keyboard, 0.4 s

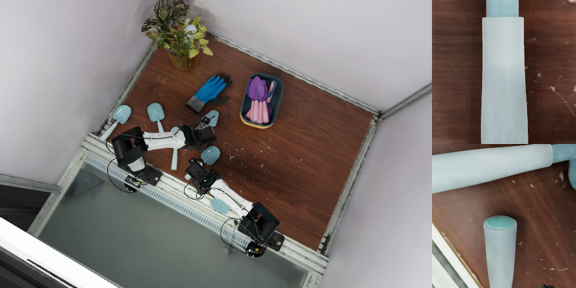R -42 1413 157, -8 99 12, 83 0 56, 51. L -79 1450 348, 10 97 23, 88 2 -47, 24. Camera 1482, 0 97 23, 100 0 0

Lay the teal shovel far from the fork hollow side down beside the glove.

R> a2 f39 w2 L> r1 z16
